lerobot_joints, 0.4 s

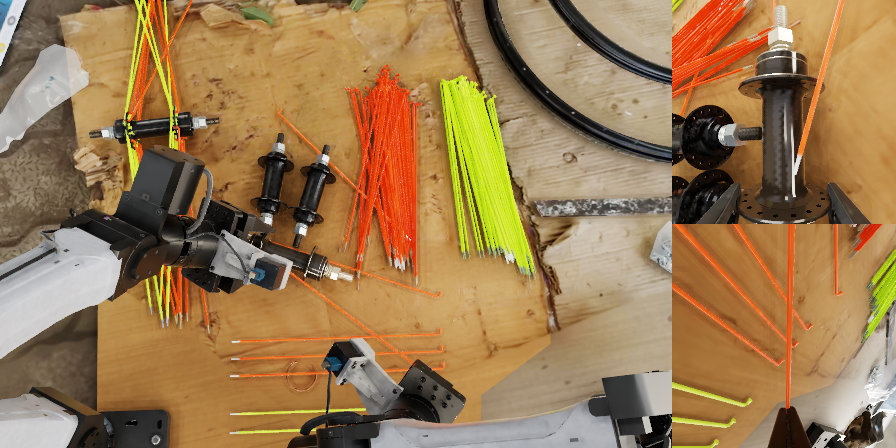R joints 93 124 90 -85 24 48, 51 -63 56, 43 -41 -80, 64 -49 59, 2. L joints -28 85 35 -12 29 84, 231 148 34, 13 -62 -78, -84 34 -41, 56. Camera 4 54 802, 32 -1 -95, -3 -100 0
{"right_j1.pos": 93.4, "right_j2.pos": 124.0, "right_j3.pos": 89.7, "right_j4.pos": -84.6, "right_j5.pos": 24.2, "right_j6.pos": 48.2, "right_grip.pos": 2, "left_j1.pos": -27.7, "left_j2.pos": 85.5, "left_j3.pos": 34.9, "left_j4.pos": -11.9, "left_j5.pos": 29.1, "left_j6.pos": 84.0, "left_grip.pos": 59}

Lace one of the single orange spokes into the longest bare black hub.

{"right_j1.pos": 93.6, "right_j2.pos": 122.3, "right_j3.pos": 90.2, "right_j4.pos": -83.3, "right_j5.pos": 25.9, "right_j6.pos": 47.8, "right_grip.pos": 0, "left_j1.pos": -27.7, "left_j2.pos": 85.5, "left_j3.pos": 34.9, "left_j4.pos": -11.9, "left_j5.pos": 29.1, "left_j6.pos": 83.8, "left_grip.pos": 48}
